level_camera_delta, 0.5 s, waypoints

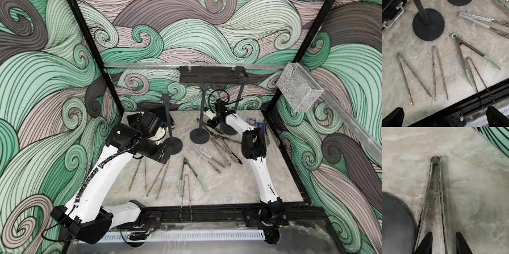R 144 822 740, -36 81 46, 71 -8 70, 27. L -130 567 344, 15 92 37, 92 0 -40, 94. Camera 865, 1 76 65, 100 -1 0

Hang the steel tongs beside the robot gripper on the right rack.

R507492490503501501499 L499500501500500500500
